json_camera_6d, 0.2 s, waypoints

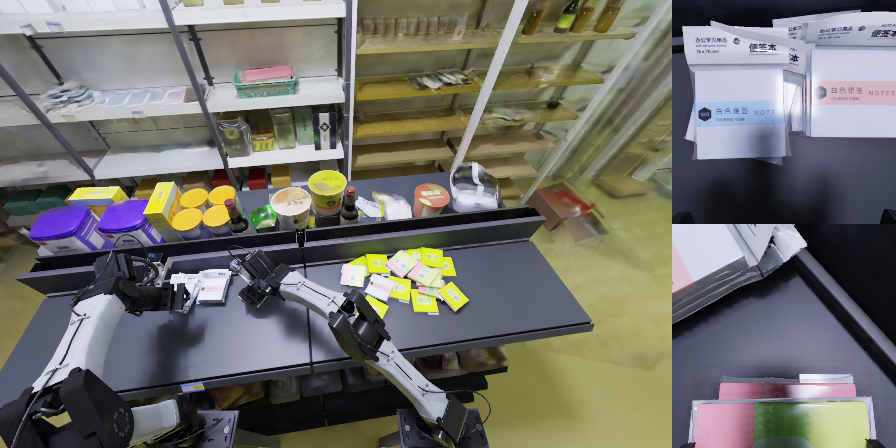R -274 211 896, -55 29 79, 48 -66 58, 76. L -467 207 767, 2 24 97, 100 -5 0, 90. Camera 854, -1 -65 -76
{"right": {"position": [-0.274, 0.211, 0.896], "rotation": [-0.682, -0.697, -0.221, 0.485, -0.657, 0.577], "gripper": 0.076}, "left": {"position": [-0.467, 0.207, 0.767], "rotation": [-0.050, -0.968, 0.245, 0.999, -0.053, -0.004], "gripper": 0.090}}

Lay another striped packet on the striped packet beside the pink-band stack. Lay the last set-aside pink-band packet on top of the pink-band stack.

{"right": {"position": [-0.282, 0.216, 0.908], "rotation": [-0.675, -0.702, -0.227, 0.497, -0.660, 0.564], "gripper": 0.035}, "left": {"position": [-0.477, 0.196, 0.748], "rotation": [-0.013, -0.979, 0.203, 1.000, -0.012, 0.006], "gripper": 0.090}}
